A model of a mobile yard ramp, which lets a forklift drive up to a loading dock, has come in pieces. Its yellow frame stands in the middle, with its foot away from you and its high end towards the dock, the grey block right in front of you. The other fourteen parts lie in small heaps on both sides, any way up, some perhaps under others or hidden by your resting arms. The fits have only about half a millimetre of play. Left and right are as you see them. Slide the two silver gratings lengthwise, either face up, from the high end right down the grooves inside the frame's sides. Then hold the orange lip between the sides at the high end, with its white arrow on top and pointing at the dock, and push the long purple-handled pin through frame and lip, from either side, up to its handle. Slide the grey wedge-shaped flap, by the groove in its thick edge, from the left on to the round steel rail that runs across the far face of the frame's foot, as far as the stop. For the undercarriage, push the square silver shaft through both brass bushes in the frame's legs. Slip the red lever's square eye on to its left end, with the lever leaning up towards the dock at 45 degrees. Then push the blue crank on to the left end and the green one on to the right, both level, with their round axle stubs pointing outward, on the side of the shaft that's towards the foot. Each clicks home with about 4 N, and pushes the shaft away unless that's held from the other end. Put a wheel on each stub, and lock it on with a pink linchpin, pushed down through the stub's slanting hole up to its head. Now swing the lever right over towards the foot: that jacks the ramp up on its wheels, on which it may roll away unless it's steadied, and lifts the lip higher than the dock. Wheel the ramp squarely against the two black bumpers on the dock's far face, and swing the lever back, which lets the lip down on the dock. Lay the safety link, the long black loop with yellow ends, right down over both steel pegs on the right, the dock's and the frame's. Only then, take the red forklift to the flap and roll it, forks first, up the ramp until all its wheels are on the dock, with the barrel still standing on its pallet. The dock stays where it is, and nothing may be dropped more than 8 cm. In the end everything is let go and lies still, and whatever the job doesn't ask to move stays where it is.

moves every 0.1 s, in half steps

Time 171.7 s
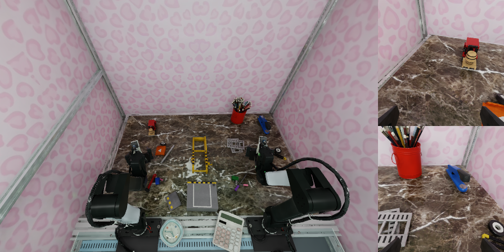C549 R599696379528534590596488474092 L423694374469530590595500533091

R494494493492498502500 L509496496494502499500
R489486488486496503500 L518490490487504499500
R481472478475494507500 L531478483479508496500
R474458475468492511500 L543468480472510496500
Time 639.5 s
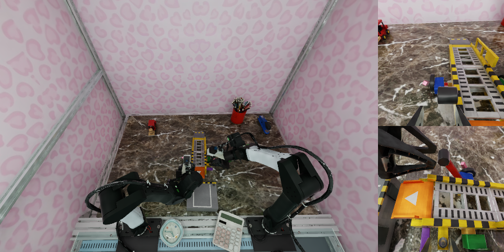C549 R525699354423563503505502600021 L494696352503537593600501496035

R491514506503504497500 L522488524499506496500
R493512506503504497500 L521488522499504496500
R497512507503504495500 L519492520
R502510508505504495500 L519490522499506496500
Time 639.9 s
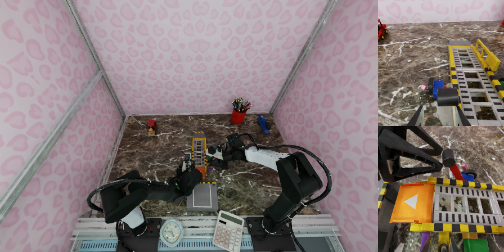C549 R524700354422563503505502600021 L494696355503538592600501496035

R504510507505504495500 L518490519499506496500
R504508507505504495500 L519488514501506496500
R504510507505504495500 L523486509501506496500
R503508505503502495500 L521486510501504496500
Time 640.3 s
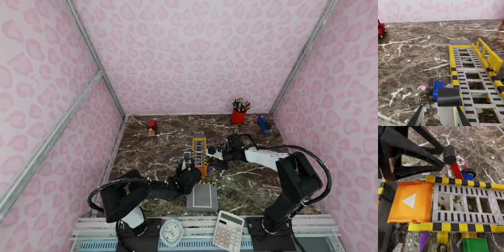C549 R524700354423563504506501600021 L494696356504539592600501496035

R503504505 L521486510503504495500
L518488508
L513490505
L509492504
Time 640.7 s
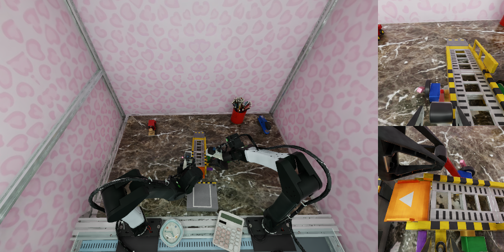C549 R524701355424564505507501600021 L496696356505539592600501494035

L507492505
L505494503
hold
hold
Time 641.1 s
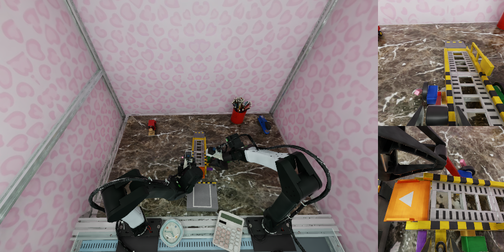C549 R524701355424564505507501600021 L497695357506538592600499494035

hold
hold
R498498500500500500485 L498500500498500500484
R498496500500500500485 L498500500500500500484
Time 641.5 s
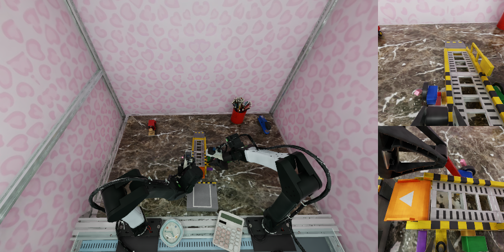C549 R524701354424565505507501600010 L497695357506538592600499494026

R498496500500500500493 L498500498500500502491
L500502498
hold
hold
hold
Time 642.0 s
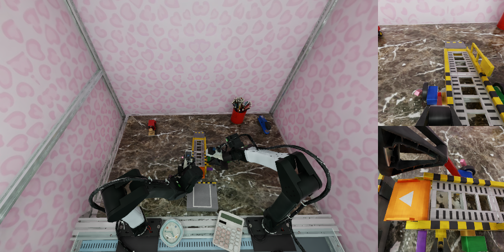C549 R524701354424565505507501600006 L497695357506538592600499494022

hold
hold
hold
L497510488504500499500
L499516478506500499500
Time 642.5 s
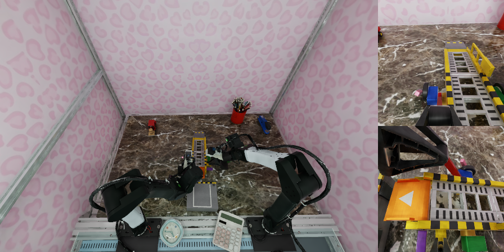C549 R524701354424565505507501600006 L496695357506537593600499494022

L498520472508500500500
R500498502 L499518476
R505498503 L502514481502500500500
R509498504500496502500 L507512484500498500500
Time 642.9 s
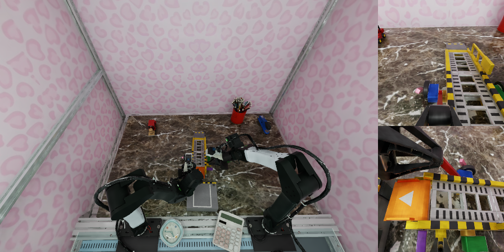C549 R524701354424565505507500600006 L496696355504533594600500496022

R511498504 L511512483
R515498503500492502500 L515510484498496500500
R517498504501490504500 L517508486496494499500
R519498504501490504500 L518508488496494499500
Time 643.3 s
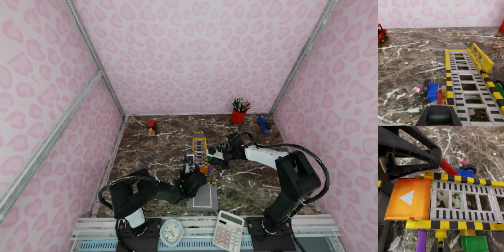C549 R526701355425566502503500600006 L498696354501532595600501499022

R517498504501490504500 L516508488496494499500
R515498503501492504500 L514508489495494497500
R513498503499494504500 L512508489496496499500
R509498502499496504500 L508508490
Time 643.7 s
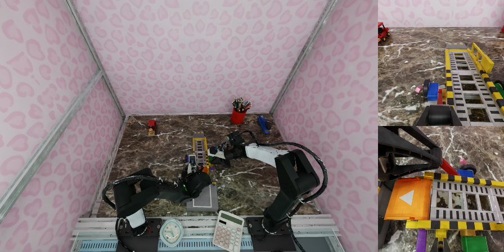C549 R527701355425566500500500600006 L500696354498533595600501502022

R507498503 L506508490
R504498501 L504508491
R504498501 L504508491
R504498501 L505508493
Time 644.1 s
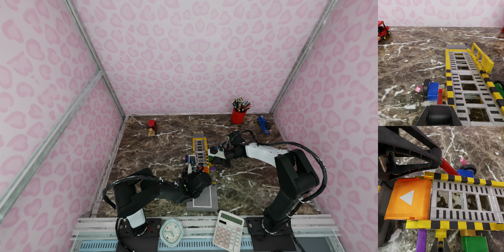C549 R528701355425566499499500600006 L500696353498533594600499503022

R502498502 L503506493
L503506495
L501506496
L502504498
